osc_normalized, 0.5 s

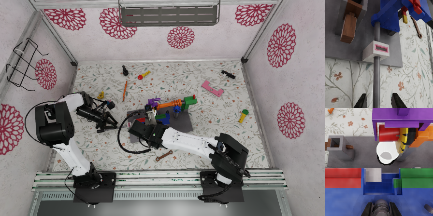R 249 30 126, 62 11 -77, 18 -98 1, 17. L 271 228 64, -22 -78 -59, -84 -16 51, 30. Camera -42 -35 905, 44 1 -90, -1 -100 -2

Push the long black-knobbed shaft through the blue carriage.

[0.000, 0.000, 0.000, 0.000, 0.000, 0.000, 1.00, -0.049, 0.302, 0.126, 0.219, 0.225, 0.405, 0.60]
